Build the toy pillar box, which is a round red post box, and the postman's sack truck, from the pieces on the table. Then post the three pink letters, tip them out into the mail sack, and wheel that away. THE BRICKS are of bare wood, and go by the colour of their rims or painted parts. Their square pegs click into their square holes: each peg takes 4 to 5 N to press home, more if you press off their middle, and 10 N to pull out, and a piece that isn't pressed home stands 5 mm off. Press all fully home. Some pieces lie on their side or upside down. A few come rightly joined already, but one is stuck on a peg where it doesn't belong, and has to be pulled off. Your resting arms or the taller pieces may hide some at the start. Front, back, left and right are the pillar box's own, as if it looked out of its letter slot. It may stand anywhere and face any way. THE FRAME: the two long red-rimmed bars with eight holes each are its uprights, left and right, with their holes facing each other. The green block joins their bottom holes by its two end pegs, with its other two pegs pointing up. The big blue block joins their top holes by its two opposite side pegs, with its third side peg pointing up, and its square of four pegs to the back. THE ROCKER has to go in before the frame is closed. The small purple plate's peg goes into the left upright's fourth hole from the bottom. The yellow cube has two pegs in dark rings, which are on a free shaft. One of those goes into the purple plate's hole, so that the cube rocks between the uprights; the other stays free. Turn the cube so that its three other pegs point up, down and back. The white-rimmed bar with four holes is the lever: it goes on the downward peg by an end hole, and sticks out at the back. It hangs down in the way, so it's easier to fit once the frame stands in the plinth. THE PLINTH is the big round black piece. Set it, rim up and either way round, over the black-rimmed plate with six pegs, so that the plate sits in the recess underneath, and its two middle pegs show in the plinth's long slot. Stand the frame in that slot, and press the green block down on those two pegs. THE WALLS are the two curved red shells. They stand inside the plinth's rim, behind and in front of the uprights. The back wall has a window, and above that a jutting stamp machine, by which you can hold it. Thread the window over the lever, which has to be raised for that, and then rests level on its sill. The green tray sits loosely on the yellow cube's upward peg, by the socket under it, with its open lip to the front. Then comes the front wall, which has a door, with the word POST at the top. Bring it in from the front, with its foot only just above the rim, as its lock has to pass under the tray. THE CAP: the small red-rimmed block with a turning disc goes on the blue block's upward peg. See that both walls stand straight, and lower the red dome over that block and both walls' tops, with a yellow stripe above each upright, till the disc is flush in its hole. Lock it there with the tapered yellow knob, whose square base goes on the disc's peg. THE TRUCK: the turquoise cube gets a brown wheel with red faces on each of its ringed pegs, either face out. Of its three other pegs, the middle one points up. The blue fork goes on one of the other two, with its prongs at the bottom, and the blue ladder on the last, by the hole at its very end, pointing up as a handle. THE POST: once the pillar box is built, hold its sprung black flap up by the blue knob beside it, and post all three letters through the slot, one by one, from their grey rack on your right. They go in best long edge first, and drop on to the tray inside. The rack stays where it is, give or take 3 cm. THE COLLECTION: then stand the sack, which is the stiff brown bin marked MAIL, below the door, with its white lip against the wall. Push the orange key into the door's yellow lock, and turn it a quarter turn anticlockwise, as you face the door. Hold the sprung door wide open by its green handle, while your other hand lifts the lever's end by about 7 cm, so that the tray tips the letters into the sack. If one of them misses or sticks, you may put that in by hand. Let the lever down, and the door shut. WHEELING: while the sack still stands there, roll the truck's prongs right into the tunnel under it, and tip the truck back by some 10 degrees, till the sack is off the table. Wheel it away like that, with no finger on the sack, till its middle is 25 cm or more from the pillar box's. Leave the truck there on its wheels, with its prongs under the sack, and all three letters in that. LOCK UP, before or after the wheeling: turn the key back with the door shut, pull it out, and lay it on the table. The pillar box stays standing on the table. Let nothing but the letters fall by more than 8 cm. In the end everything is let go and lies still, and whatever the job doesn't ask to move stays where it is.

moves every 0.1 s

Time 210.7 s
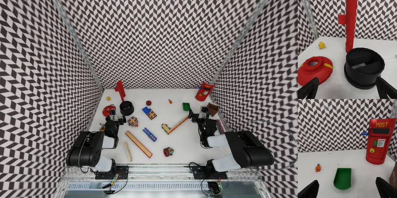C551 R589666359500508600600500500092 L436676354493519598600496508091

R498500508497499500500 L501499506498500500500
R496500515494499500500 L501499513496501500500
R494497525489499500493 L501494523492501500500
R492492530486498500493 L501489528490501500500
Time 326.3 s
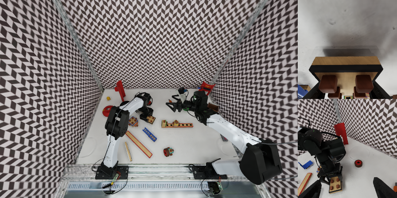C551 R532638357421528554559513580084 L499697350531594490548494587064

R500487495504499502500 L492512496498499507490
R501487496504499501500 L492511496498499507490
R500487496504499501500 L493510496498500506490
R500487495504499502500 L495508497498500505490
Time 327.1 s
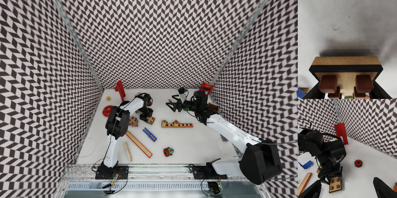C551 R532638357421528554559513580084 L498698350529595489548495588064

R500487495504499502500 L496505497499500504490
R500487495504499501500 L496505497499500504490
R500487496504499501500 L496505497499500504490
R501487496504499502500 L496505497499500504490
R501487496504499502500 L495505497499500504490
R500487495504499501500 L496505497498500504490
R500487495504499501500 L496504497498500503490
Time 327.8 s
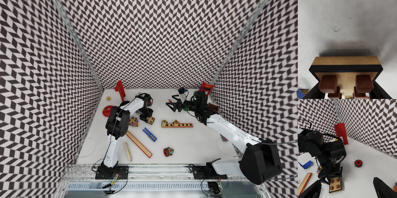C551 R532638357421528554559513580084 L498699350528595489548496587064

R500487495504499502500 L497504497498500503490
R501487496504499502500 L497502498
R501487496504499501500 L498502498
R500487495504499501500 L498502498
R500487495504499501500 L498501498
R500487495504499502500 L498501498
R501487496504499502500 L498501498
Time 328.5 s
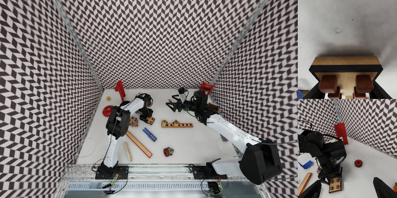C551 R532638357421528554559513580084 L497699350527596489548496587064

R501487496504499501500 L498501498499499501522
R500487495504499501500 L498501498499499501522
R500487495504499502500 L498501498499499501519
R500487496504499502500 L498501499
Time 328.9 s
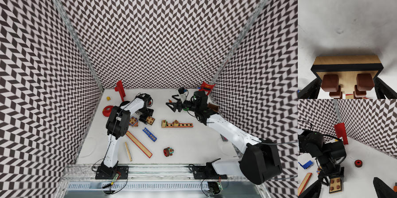C551 R532638357421528554559513580084 L497700349527596489548497588084

R501487496504499501500 L498500499
R500487495504499501500 L498500499
R500487495504499502500 L498500499
R500487495504499501500 L498500499
R501487496504499501500 L498500499
R501487496504499502500
R501487496504499502500
R500487495504499501500
R500487495504499501500
R500487495504499502500
R501487496504499502500
R501487496504499501500
R500487495504499501500
R500487495504499502500
R500487496504499502500
R501487496504499501500
R500487495504499501500
R500487495504499502500
R500487496504499502500
R501487496504499501500
R500487495504499501500
R500487495504499501500
R500487495504499502500
R501487496504499502500
R501487496504499501500
R500487496504499501500
R500487496504499502500
R500487495504499502500 L499497501
R500487496504499501500 L497493502
R500487495504499501500 L497488503
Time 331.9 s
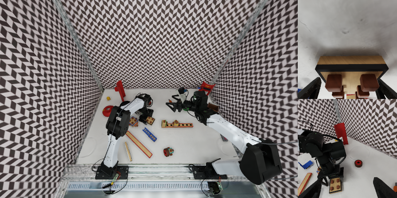C551 R532638357421528554559513580084 L497700348526596487548499588084

R501487496504499502500 L497484504
R501487496504499502500 L498477507
R500487496504499501500 L497473508503501498500
R500487495504499501500 L498469505504504498500
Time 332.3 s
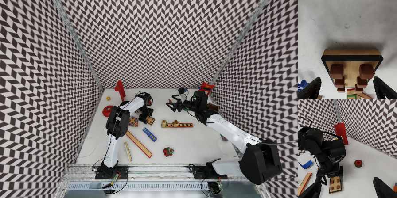C551 R532638357421528554559513580084 L496696349526596486548500588084

R500487495504499502500 L500467501505507498500
R501487496504499502500 L504464496507512498500
R501487496504499501500 L508462493508516498500
R500487495504499501500 L510462487509520498500
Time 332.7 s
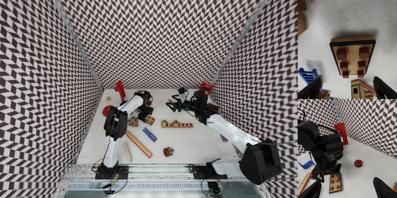C551 R532638357421528554559513580084 L496689347525596487555497583084

R500487495504499502500 L514461482510524497500
R500487495504499502500 L515458475511529497500
R501487496504499501500 L513457471512532497500
R500487496504499501500 L511457465513536498500
